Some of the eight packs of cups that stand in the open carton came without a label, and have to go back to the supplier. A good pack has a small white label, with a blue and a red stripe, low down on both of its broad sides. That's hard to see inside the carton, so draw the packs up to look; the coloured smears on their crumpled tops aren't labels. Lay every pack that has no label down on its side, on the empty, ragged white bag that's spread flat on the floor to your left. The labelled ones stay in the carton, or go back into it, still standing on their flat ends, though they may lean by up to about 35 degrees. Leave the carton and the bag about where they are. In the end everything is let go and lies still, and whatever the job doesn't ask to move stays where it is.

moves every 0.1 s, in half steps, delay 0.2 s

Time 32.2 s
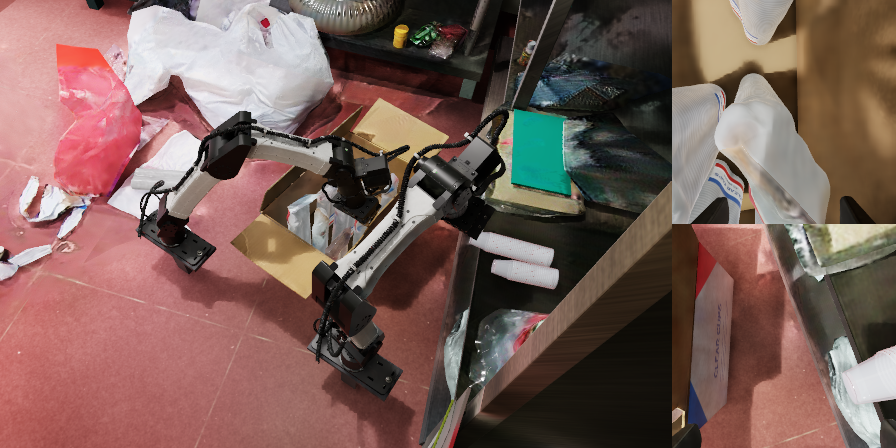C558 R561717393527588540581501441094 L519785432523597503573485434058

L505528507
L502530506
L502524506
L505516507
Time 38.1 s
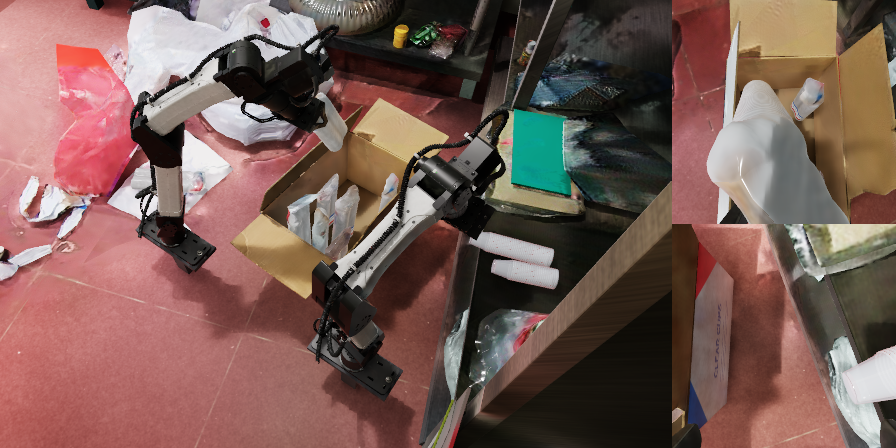C558 R561717393527588540581501441094 L492705445547579540575488435036

L473468507507500493490
L479466508507500493490
L479466508509500491490
L479466508507500490490
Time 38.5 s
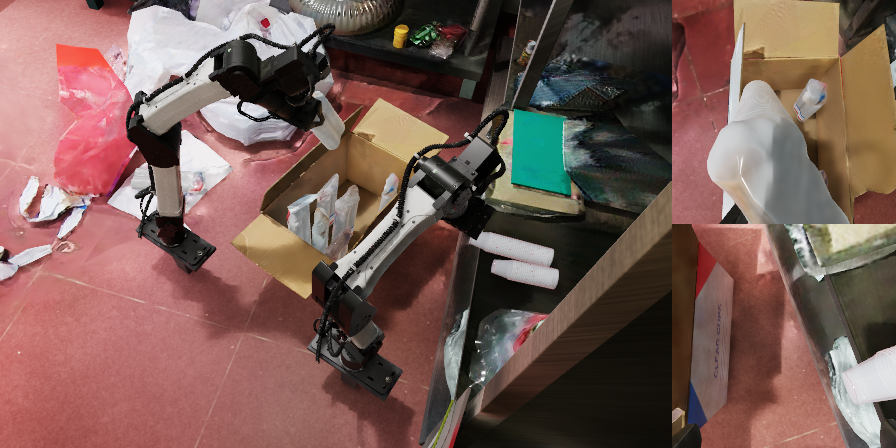C558 R561717393527588540581501441094 L491705446546579540575489435036

L480468507506500491490
L486474505504500492490
L498488504
L506502501
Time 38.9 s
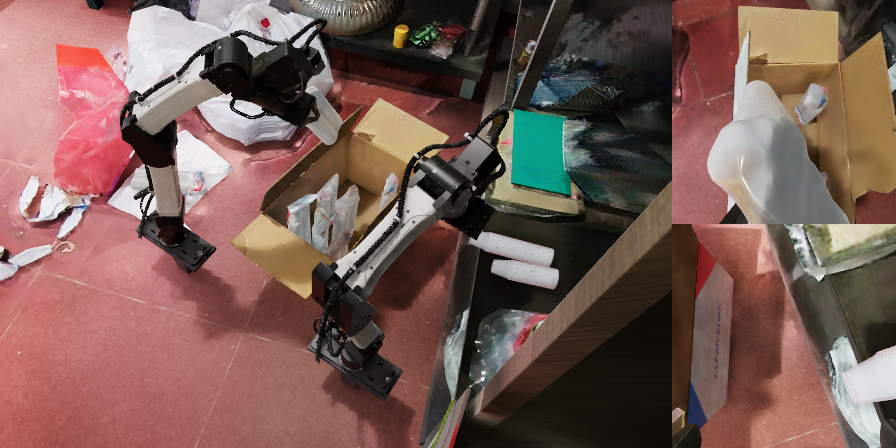C558 R561717393527588540581501441094 L488700446549576542575488435036

L509504499
L509504499
L509504499
L509504499
L507504500
L507504500
L506504498
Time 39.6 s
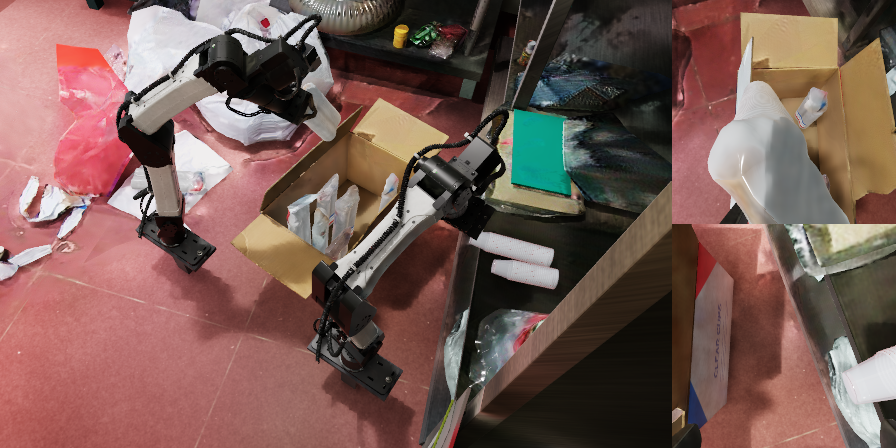C558 R561717393527588540581501441094 L488700447550575543575488434036

L504506499
L504506499
L476486507506500498490
L447468515512498496490
L421476527514496502490
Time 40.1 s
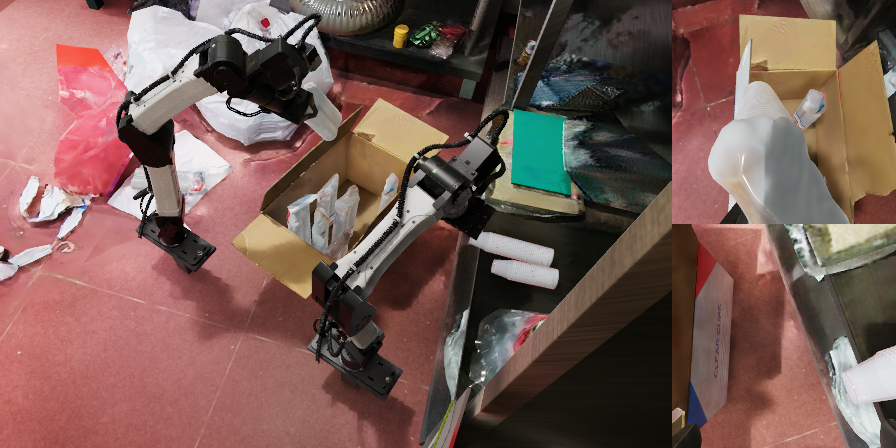C558 R561717393527588540581501441094 L488700447550575543575488434035

L399480534512494504490
L393496536513492508490
L403518532509492513490
L415536526505492518490
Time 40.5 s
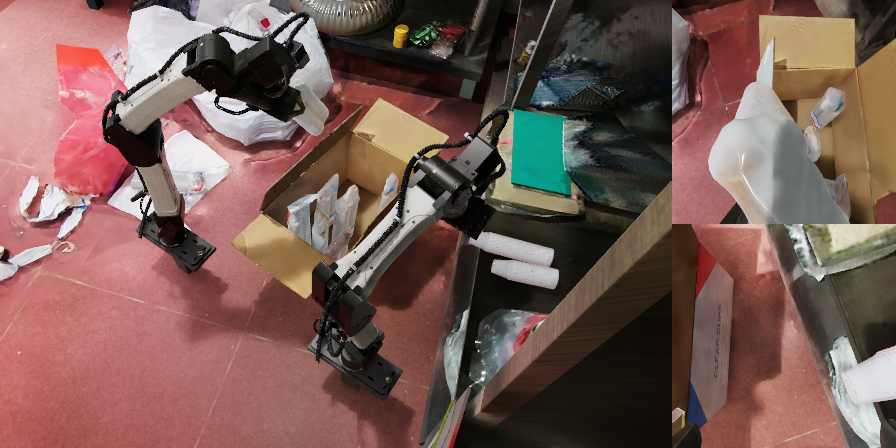C558 R561717393527588540581501441094 L477700451545575548577494436035

L424544527504492519490
L427548525502492520490
L426548523504490519490
L427546522503490518490
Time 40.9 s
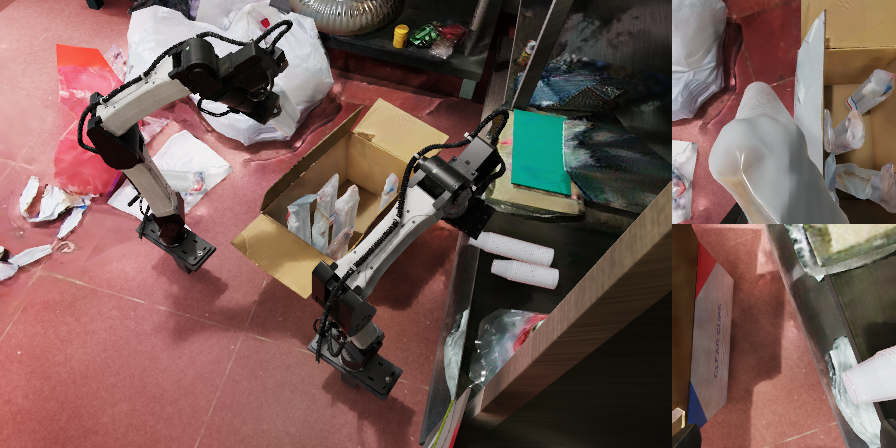C558 R561717393527588540581501441094 L465709455533580551580505440035

L426546520503490518490
L427548522501490519490
L426550520502492520490
L428554519501492522490
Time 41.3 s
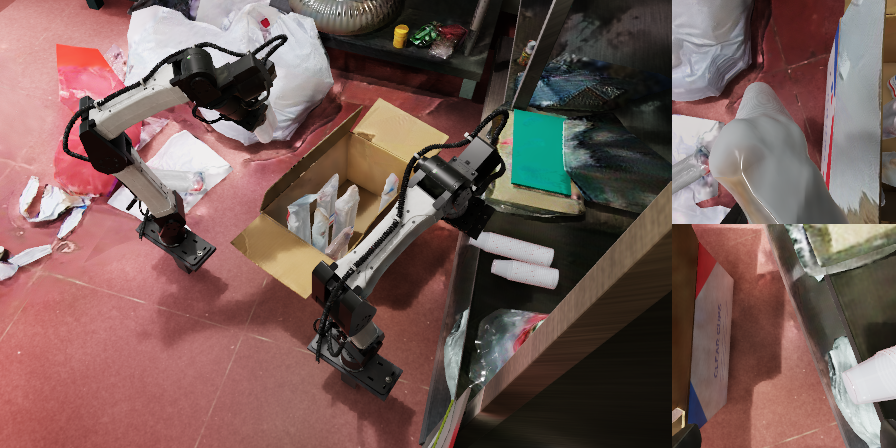C558 R561717393527588540581501441094 L455719459521583552582514445035

L427554518501492522490
L428554516501492522490
L428554516502492523490
L427554515502492523490
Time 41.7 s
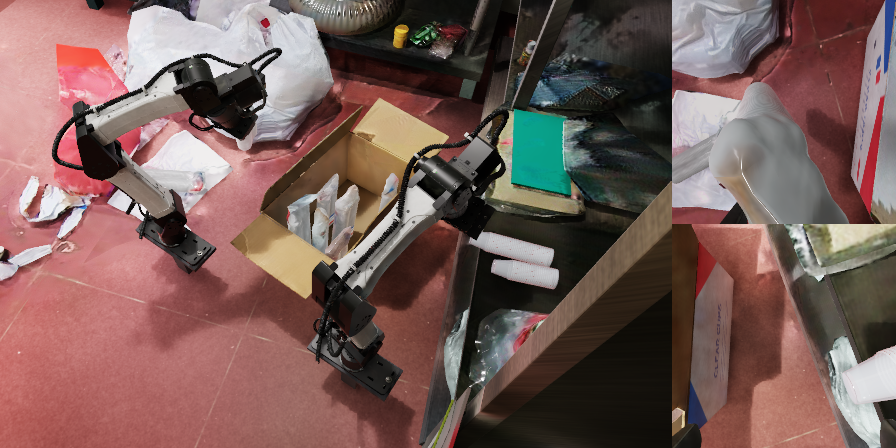C558 R561717393527588540581501441094 L445730462508586551583523449035

L428554516502490523490
L427554515502490523490
L426556513500490524490
L428554512501492526490
